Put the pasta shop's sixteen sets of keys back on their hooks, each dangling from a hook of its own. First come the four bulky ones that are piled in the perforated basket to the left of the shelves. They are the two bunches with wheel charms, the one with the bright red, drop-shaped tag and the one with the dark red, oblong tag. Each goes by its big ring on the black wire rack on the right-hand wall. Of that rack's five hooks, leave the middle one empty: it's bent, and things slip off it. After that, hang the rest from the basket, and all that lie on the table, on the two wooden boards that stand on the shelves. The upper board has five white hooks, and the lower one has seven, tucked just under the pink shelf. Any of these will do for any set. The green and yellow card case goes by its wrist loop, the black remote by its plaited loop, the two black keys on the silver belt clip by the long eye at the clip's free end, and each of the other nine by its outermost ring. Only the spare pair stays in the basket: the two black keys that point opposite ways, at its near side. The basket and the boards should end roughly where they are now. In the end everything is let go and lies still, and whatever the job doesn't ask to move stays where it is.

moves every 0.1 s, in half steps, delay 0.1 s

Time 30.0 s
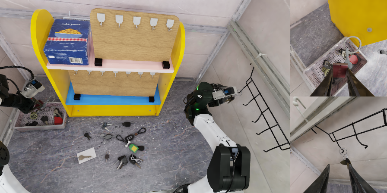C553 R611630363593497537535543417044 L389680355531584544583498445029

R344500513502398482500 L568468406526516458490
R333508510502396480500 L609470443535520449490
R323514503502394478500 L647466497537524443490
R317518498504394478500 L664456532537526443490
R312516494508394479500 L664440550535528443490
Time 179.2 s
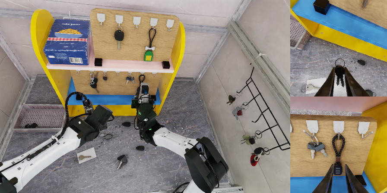C553 R514654370493505600600497507027 L464674338490576564594487531021

R487500396468484527500 L570268544572540508500
R488530405447482536500 L568252544576536505500
R494576403425484536500 L566238544578532503500
R495618393407486532500 L563230542580530501500
R491636377397494529500 L559226541580528499500
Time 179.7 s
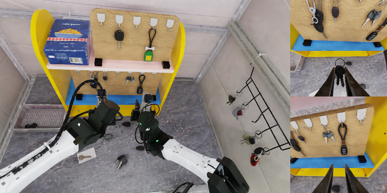C553 R511657353479528594597520516027 L478648343504557582600494500021

R490634367393502529500 L555226539580524499500
R482618362395516525510 L555228539580520501500
R478598362398528521510 L557236541578518501500
R468590363403542510516 L553242539580514503500
R466600361402552497511 L547240536580512503500
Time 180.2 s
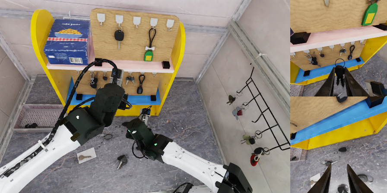C553 R506677332475570567593537496039 L489618351515533593598505483021

R470600355411562482517 L536234523584508503500
R481592352420570471511 L527230512586506501500
R500570363439568465513 L512246501582502499500
R517550379453566460507 L503264494579500497500
R536528407469554463507 L490310503565498494500
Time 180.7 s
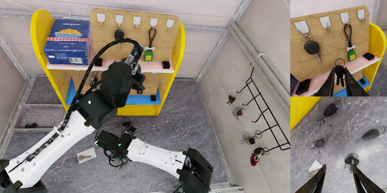C553 R492696309497595531586518453063 L500591361520504598595525480021

R538512429479544466500 L481348512553498489500
R542500451486528473500 L477378512544500484500
R539492469492518479500 L469392509538500481500
R536488477494510481500 L467390491534502479500
R532488481495506484500 L468376473536504475500
